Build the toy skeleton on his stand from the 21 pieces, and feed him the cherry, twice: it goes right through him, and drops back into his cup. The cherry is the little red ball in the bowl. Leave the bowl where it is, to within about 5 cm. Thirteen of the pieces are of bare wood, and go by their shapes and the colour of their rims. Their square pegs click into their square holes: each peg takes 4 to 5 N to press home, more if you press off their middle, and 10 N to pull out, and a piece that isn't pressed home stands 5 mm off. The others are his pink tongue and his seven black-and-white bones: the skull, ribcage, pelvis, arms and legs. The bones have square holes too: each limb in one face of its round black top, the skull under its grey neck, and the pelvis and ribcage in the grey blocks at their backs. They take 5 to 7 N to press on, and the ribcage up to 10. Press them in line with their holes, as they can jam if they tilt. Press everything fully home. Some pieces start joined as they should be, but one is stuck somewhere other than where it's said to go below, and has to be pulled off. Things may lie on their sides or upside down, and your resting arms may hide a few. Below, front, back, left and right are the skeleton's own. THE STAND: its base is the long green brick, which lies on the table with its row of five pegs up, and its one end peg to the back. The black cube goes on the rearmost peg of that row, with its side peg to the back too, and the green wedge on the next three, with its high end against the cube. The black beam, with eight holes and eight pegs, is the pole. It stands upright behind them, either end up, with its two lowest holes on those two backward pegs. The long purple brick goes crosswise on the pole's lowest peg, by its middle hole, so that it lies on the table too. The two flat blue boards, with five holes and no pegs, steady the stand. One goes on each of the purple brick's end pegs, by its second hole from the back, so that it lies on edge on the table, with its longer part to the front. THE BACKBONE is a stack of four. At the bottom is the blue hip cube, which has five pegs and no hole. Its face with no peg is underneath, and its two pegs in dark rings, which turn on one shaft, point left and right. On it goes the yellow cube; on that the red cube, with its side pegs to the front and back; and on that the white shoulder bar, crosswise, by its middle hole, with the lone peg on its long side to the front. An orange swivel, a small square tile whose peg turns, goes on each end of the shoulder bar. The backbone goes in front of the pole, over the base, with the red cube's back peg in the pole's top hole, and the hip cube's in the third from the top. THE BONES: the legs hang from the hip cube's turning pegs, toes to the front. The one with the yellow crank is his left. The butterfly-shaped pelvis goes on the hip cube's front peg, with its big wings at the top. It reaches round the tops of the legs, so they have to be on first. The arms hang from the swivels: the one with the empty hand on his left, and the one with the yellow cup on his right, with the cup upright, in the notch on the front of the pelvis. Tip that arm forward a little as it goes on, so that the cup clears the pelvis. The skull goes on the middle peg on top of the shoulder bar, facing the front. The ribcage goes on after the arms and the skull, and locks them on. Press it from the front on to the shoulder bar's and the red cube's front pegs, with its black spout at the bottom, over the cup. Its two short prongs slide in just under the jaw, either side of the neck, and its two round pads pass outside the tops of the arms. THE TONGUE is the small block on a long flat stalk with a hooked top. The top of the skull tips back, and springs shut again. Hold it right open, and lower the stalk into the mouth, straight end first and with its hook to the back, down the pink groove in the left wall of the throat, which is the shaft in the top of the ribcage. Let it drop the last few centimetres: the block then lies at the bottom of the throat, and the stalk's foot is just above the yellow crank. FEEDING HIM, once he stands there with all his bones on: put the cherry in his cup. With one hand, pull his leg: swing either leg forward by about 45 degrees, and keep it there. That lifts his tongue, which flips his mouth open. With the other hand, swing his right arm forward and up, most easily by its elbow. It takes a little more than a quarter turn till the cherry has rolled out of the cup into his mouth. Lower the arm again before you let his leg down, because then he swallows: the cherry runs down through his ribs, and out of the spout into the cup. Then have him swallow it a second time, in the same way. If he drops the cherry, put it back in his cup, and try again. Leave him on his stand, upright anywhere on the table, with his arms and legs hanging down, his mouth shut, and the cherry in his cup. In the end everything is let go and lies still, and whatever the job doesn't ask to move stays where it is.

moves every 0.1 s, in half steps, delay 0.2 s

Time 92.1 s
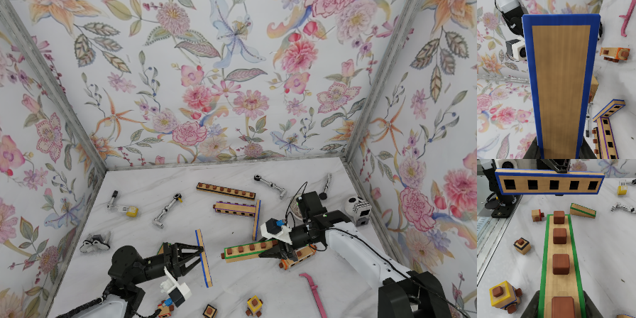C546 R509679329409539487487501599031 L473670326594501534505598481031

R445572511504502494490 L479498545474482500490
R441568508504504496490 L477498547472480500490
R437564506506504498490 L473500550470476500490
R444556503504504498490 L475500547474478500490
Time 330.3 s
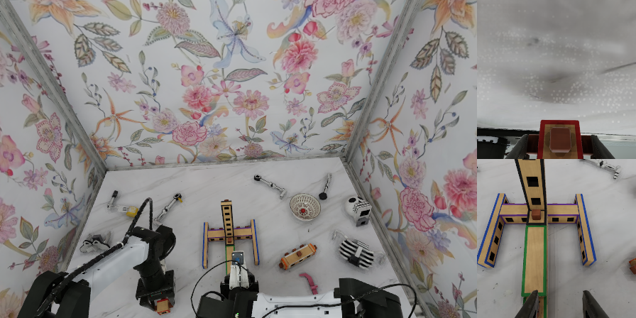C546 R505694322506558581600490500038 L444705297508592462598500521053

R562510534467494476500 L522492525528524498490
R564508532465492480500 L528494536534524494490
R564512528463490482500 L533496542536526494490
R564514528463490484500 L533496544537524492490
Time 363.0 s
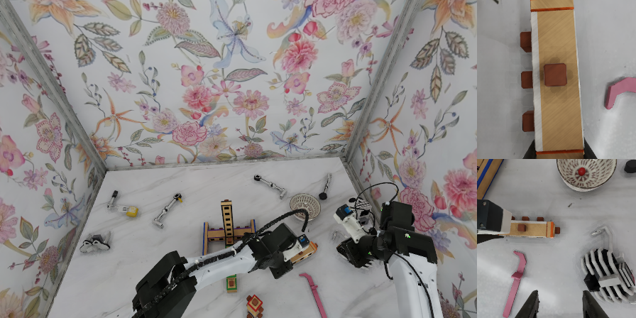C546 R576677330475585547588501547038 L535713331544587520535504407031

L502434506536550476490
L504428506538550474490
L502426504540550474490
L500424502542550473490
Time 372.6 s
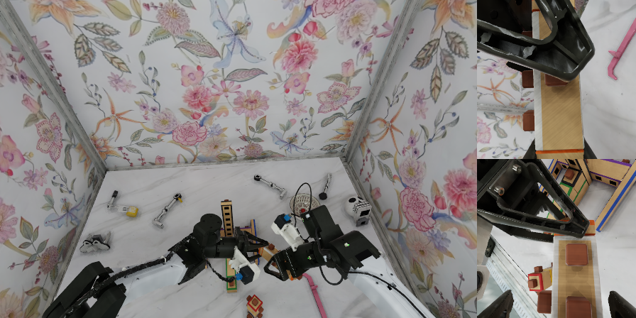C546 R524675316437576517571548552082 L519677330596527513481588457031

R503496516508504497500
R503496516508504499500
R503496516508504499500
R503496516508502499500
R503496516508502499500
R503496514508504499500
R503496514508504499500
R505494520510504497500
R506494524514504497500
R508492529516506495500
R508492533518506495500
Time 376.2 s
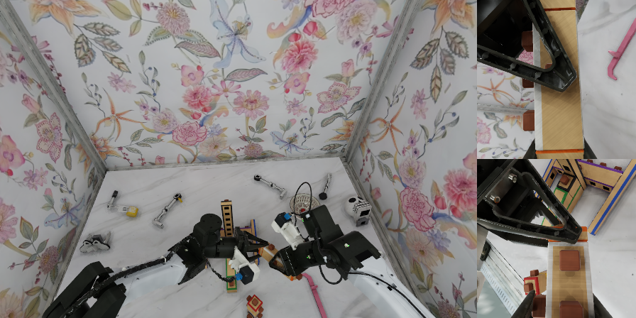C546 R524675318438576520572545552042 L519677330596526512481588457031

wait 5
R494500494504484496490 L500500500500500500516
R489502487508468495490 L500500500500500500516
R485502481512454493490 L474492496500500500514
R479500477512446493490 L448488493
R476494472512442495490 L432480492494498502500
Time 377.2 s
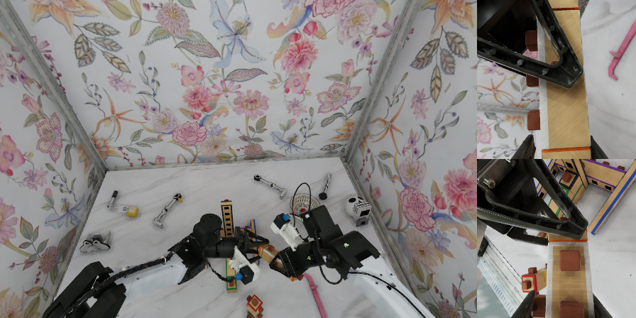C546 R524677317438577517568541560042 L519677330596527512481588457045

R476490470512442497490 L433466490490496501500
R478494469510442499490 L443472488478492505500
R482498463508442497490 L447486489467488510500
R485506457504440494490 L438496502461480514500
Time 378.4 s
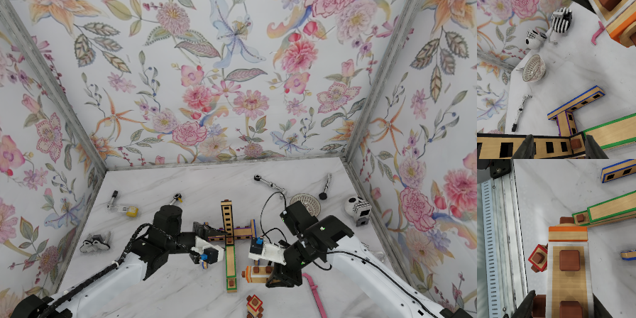C546 R518678309440579485508525597042 L486677337586544527490566425045

R482488471501454510490 L430486538484468505500
R486490473501462508490 L442488530486472505500
R486490471501458510490 L440486532488468505500
R484490469501454512490 L438484536488464505500
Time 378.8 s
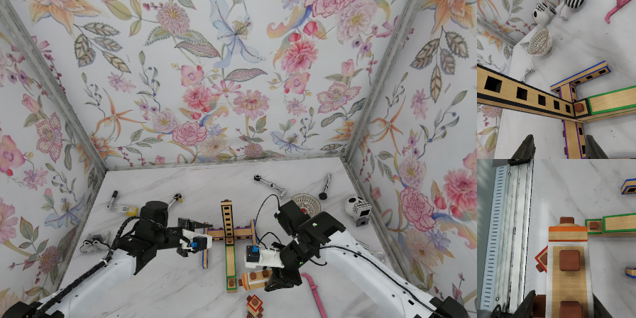C546 R516678307442578476486520597042 L474678344578549539503559420045

R482490467501448516490 L440484534490466505500
R482492465501446516490 L446484529490468503500
R482492463501444518490 L469484514494480504500
R482492461499444520490 L484484505496488502500
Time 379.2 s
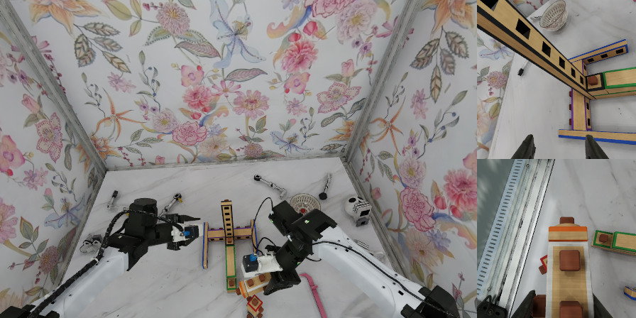C546 R513679304445576466463514592042 L465678349570552548515555418045

R482496461499444520490 L494482500
R484500461497446522490 L496482500
R486506463497454520490 L496482498
R490510469495462516490 L496482498
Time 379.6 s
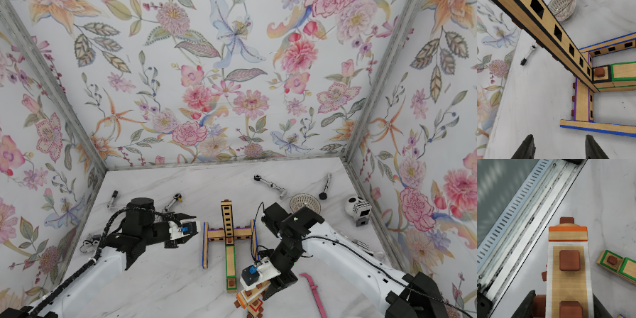C546 R510681301449573455439506579042 L464678350569553549518554418045

R494508474493474512490 L496482498
R497512478490484505490 L498482498
R499514480488492503490 L498482498
R499518478486494499490 L498482500
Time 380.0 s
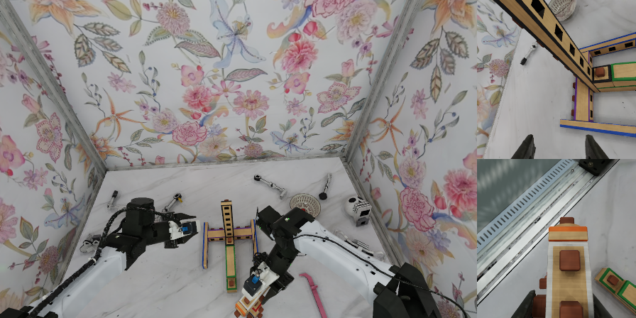C546 R509682300450572451429499571042 L464678350569553550518554418045

R499520480484496497490 L498484500
R499520482484498497490 L498486500
R501518480484498497490 L498486500
R501512480484498497490 L498486500
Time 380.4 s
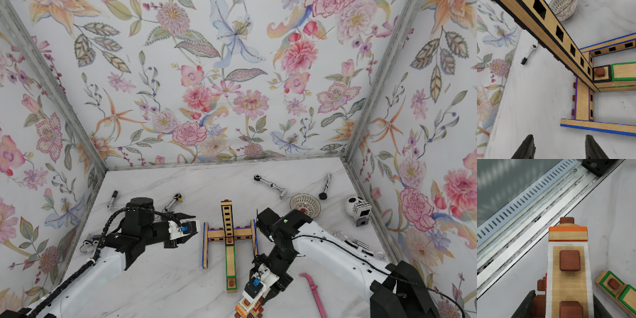C546 R509684300451571450428498569042 L464678350568553550518554418045

R501506482486500497490 L498486500
R501504482486500497490 L498486500
R501504480484500497490 L498486500
R503502480484500495490 L498486500
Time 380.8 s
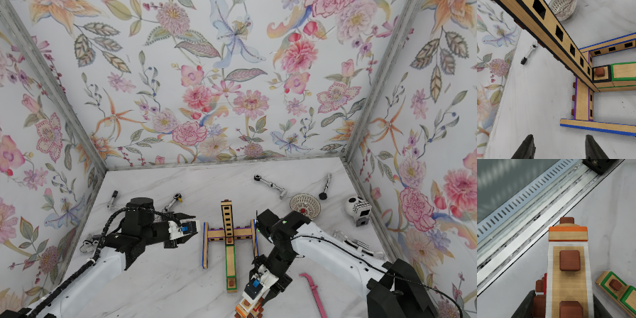C546 R509686300450571450428498569042 L464678350568553550518554418045

R503500478484500495490 L498488500
R503500478484500495490 L500492500
R503500478484500495490
R503500478484500495490
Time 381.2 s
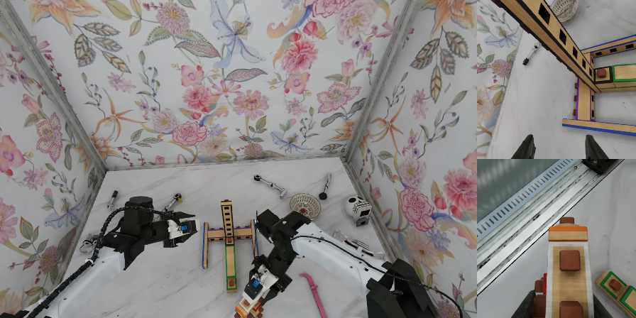C546 R508686300450571450428498569042 L464676350568553550518555418045

R503500478484500495490
R503502480484500495490
R505502484486500495490
R505500490492500498490
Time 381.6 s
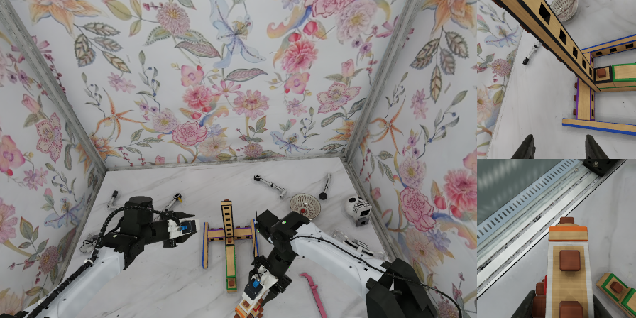C546 R508686299451570448427500569042 L464676350568553550518554418045

R504500492494500498490
R502500494
R502500494
R502500494
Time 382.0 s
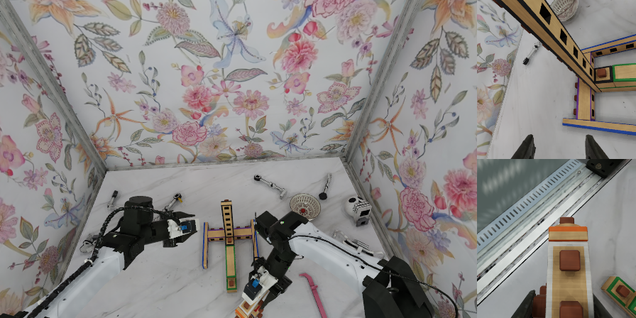C546 R508686298451569447427502569042 L464676350568553550518554418045

R502500494
R504500494
R502500494
R502500496
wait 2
L509518485484504497500
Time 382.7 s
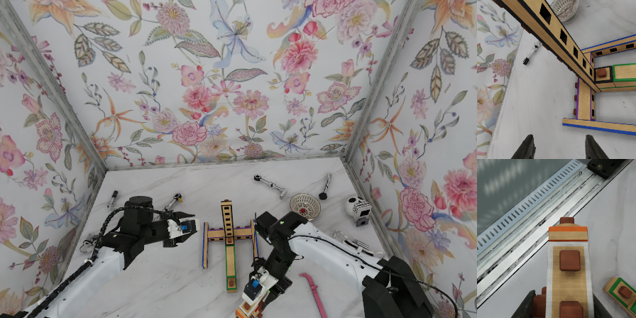C546 R509686298452569446427503569042 L464676350568553550518554418045

L520534469468506494500
L529546456454508491500
L533556446445510489500
L536556436441510488500
L534552432439508486500
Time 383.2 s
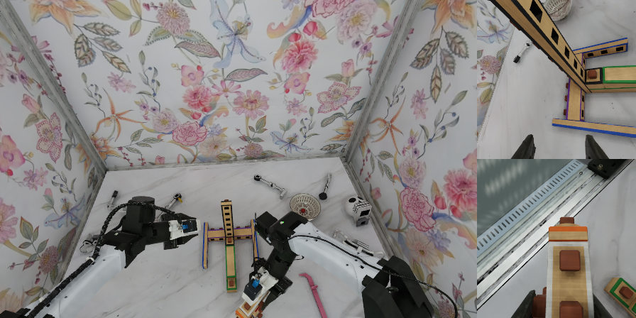C546 R509686297452569445427504569042 L466681345570560539518539410045

L533546428437508486500
L531544428437506488500
L531538428435506488500
L529536424435506488500
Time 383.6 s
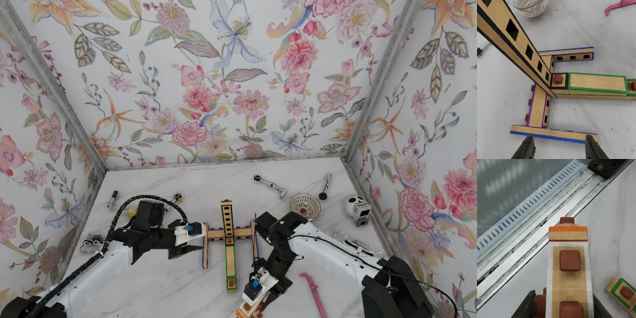C546 R509686297452569445427504569042 L470686338573564524517516403045

L527530424435504490500
L525528421433504490500
L525522421432504492500
L523518421432502492500
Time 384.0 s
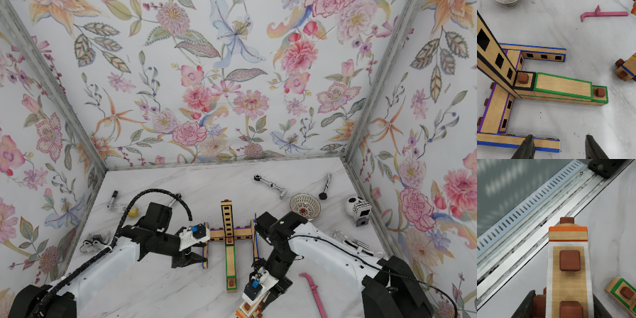C546 R509686297452569445427504569042 L474691328575566503516486402045

L521514421430500494500
L519510421430500494500
L517508425430500496500
L517504425428498496500
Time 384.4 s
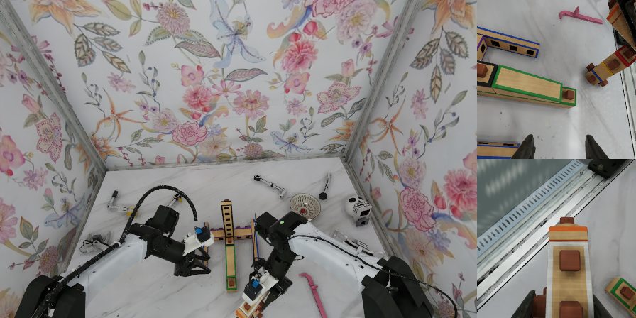C546 R509686297452569445427504569042 L476692320576564488517464408045

L515500425428498498500
L515496425428496500500
L514492429428496500500
L512490433432496502500
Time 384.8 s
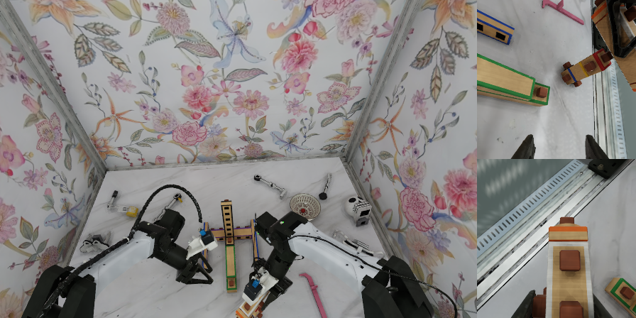C546 R509686297452569445427504569042 L479692311576559471519438424045

L509490444442496500500
L507488450446496501500
L507488456450496501500
L507490458452496501500
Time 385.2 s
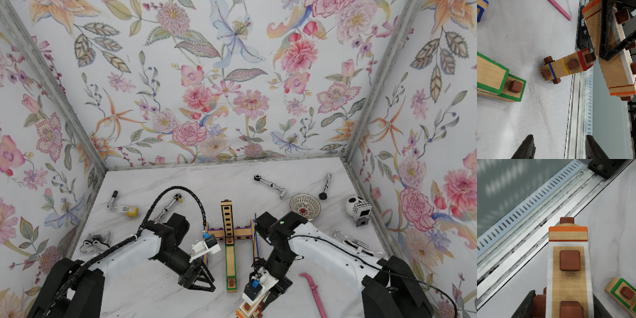C546 R509686297452569445427504569042 L480691306575553461521425438045

L507490458454496501500
L507490458454496501500
L506488460454496501500
L506490466458496501500
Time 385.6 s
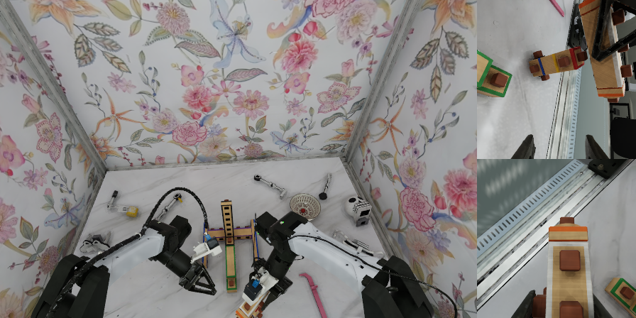C546 R509686297452569445427504569042 L481690302575549455523417449045

L504490472466496500500
L501492476472496500500
L501494478476498499500
L501494480478498499500
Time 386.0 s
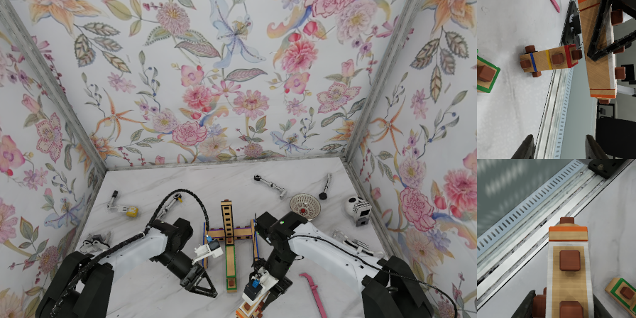C546 R509686297452569445427504569042 L481689301575546452525414455045

L501494480480498499500
L501496480480498499500
L501496480480498499500
L501496480480498499500
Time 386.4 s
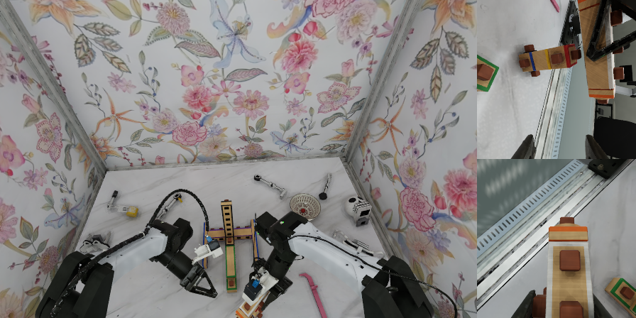C546 R509686297452569445427504569042 L481689301575546452525414456045

L501496480480498499500
L501496480482498497500
L501496480482498497500
L501496480482500497500
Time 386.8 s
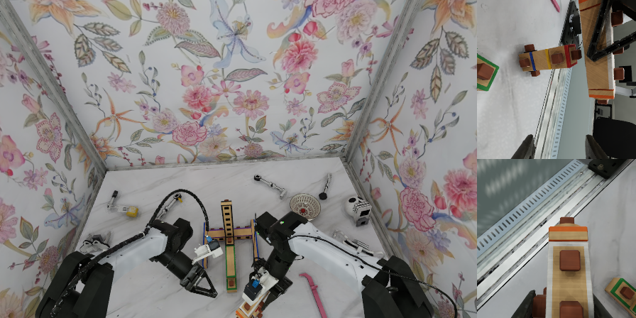C546 R509686297452569445427504569042 L481689301575546452525414456045

L501496480482500497500
R498506500 L501496480482500497500
R498512500 L501496480482500497500
R498512500 L501496480482500497500
R496508504 L501498482484500499500
R494502506 L499500488488498499500
R494502506 L499500492494498500500
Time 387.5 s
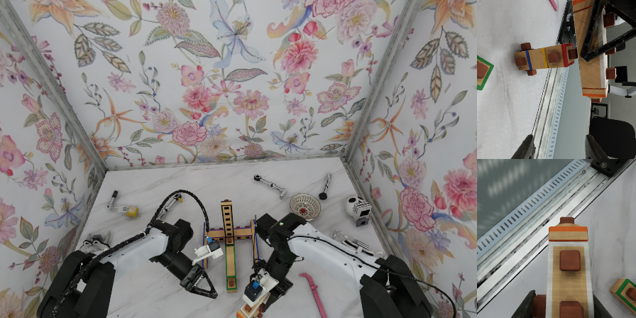C546 R509688297453568444427506569042 L482689299575543450524411460045

R494500506 L498502494
R494500506 L496502494
R494500504 L496504494
R494500504 L496504494
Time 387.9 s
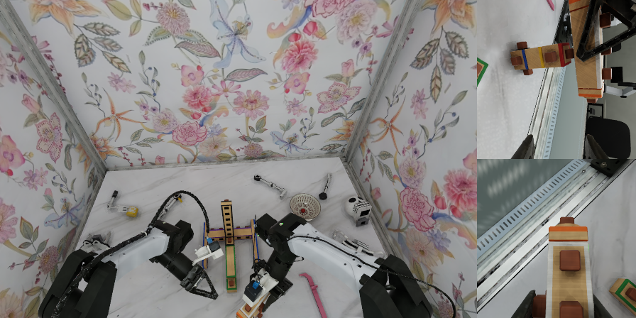C546 R509688297453568444427505568042 L482688299576542450524411462045

R494500506 L496504494
R496500506 L497504492
R496500506 L496504494
R496500506 L496504494
R496500506 L498502496
R496500506 L498502494
R496500506 L498502496
R496500504 L498502496
L498502494
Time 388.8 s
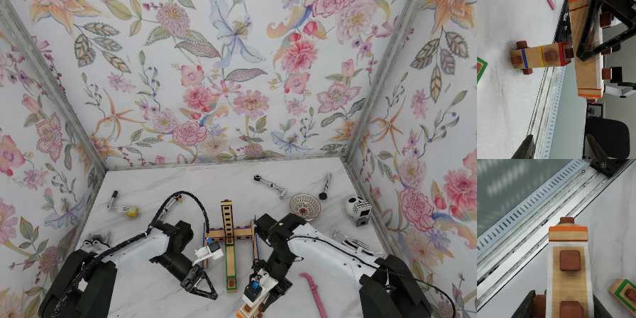C546 R509688297452568445427504568042 L482688299576542450524411462045

L498502496
L498502494
L498502496
R500506500 L498502496
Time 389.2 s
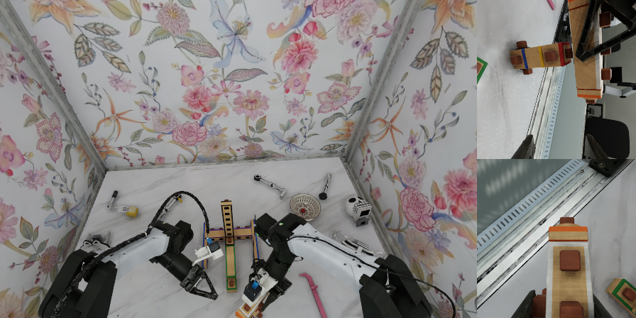C546 R509688297452569445427503568042 L482688299576542450524411462045

R500512500 L498502496
R500512500500498500490 L498502496
R500508498 L498502496
L498502494
L498502496
hold
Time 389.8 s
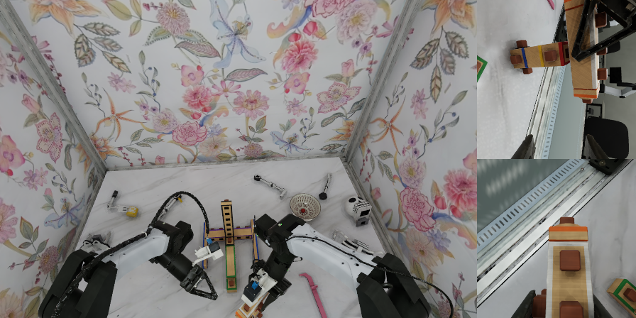C546 R508689297452569445427504568042 L482689298576542449525410463045

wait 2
R502506500500500498490
R504510500
R504510502
R504512502
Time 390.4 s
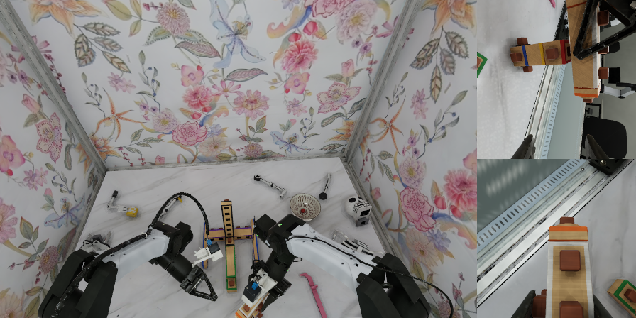C546 R509690297452568445427504568042 L482689298575541449525410464045

R504512504502500496490
R504514504
R506516504
R506518504
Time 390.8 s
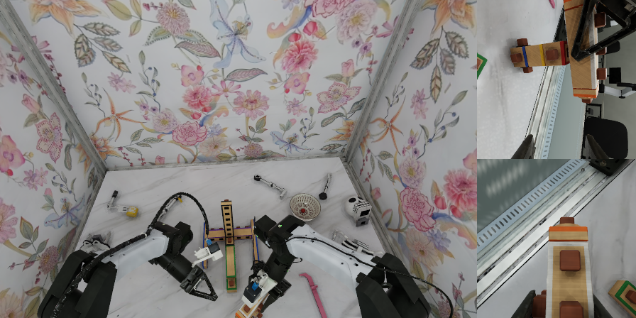C546 R508690297452568445427504568042 L482689298576542450525410463045

R506518504502500494490
R506516506502500494490
R510522507505498490490
R511526509507498488490
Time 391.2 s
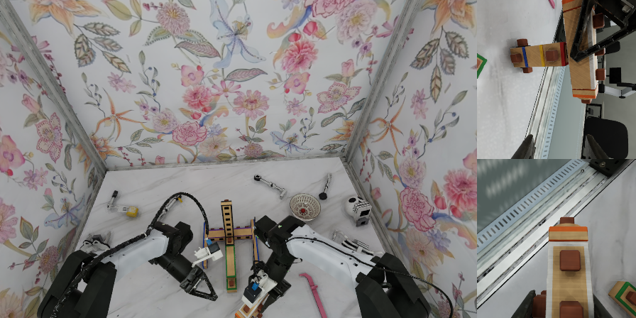C546 R508690297451567444427504568042 L482689298576542450525410463045

R515532511507498486490
R517536511509498485490
R519538511509498483490
R519540511509498483490
R519540511509498483490
R519540511509498483490
R513526509507498488490
R506512506504498494490
R502506504502500498490
R498498502500500500490
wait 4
R502504502
R504506500500500498490
R504510500
R504512502502500496490
R506512502
R504512502
R504514502
R504514502
R504514502
R504514502
R510522505501500488490
R514530505501498480490
R519538509509498479490
R523546511519496477490
R527554512513496479490
R529560512503496482490
R523546509505496488490
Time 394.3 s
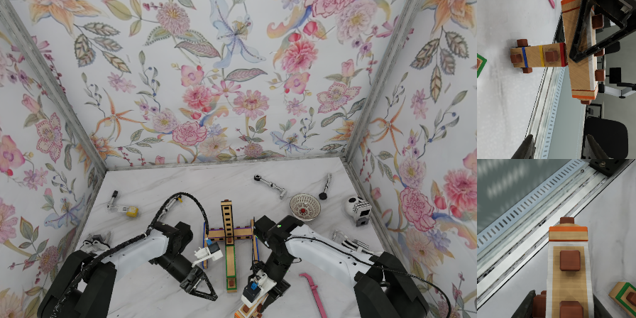C546 R508690297451568445427504568042 L482689298576542450525410463045

R516532505510498497490
R516532501509496485490
R516532503504496474490
R521544509512494469490
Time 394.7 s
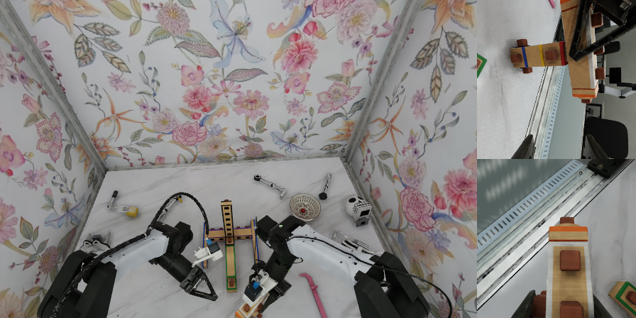C546 R508690297449566445428502569042 L482689298576542450525410463045

R529556512522494467490
R520536505513496485490
R508512500502498498490
R502504500498500502490
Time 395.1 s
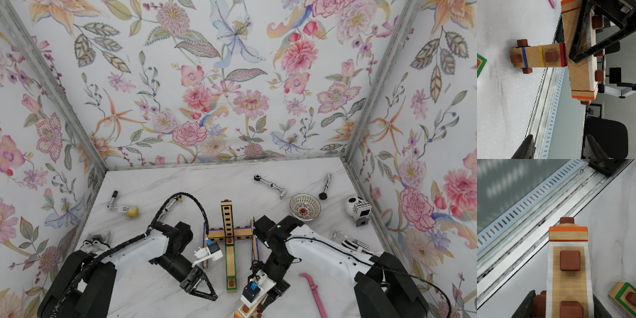C546 R508690297451568445427503568042 L482689298576542450525410463045

R498496500496500504490
hold
hold
hold
hold
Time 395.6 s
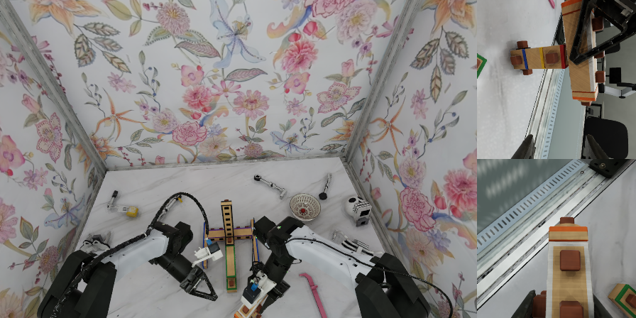C546 R507690296451567444427503568042 L482689298576542450525410463045

hold
R502502500
R502506500502500496490
R504510500
